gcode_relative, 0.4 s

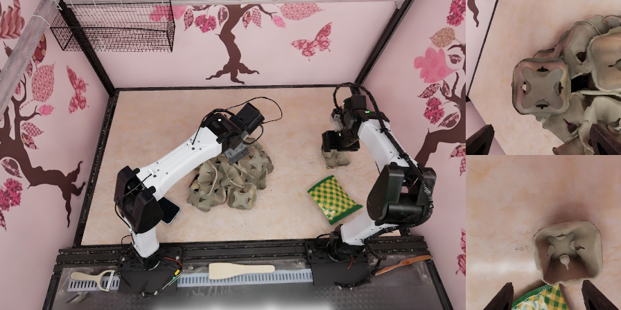R 339 -339 120, 24 0 -97, -1 -100 0, 65. L 328 45 211, 55 7 -83, -70 -52 -50, 92. Camera -126 47 917, 49 -2 -87, -4 -100 0

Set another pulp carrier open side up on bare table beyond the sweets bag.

T1 G91 G1 X0.0 Y0.0 Z0.0 A0.0 B0.0 C0.0 S65.7
T2 G91 G1 X15.1 Y0.5 Z-22.1 A0.2 B0.1 C0.0 S92.1
